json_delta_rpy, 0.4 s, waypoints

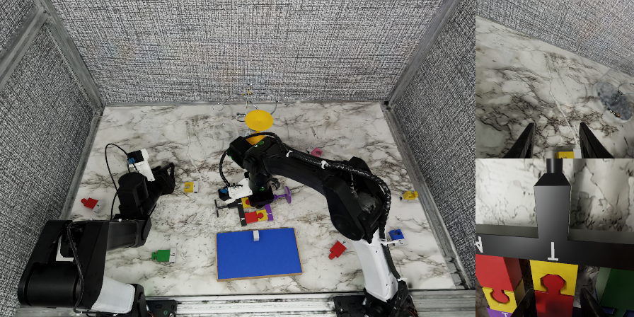R 310 -19 32, -1 0 -100, 98 17 -1, 43. L 383 258 105, 92 -21 -32, -5 -90 43, 43. Camera -92 49 844, 57 -1 -82, -2 -100 0

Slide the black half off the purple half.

{"right": {"position": {"x": -1.4, "y": 0.4, "z": 3.9}, "rotation": {"roll": 0.0, "pitch": -0.4, "yaw": 0.4}, "grip": 0.00}, "left": {"position": {"x": 0.3, "y": 0.0, "z": 0.4}, "rotation": {"roll": 0.3, "pitch": -0.3, "yaw": 0.1}}}
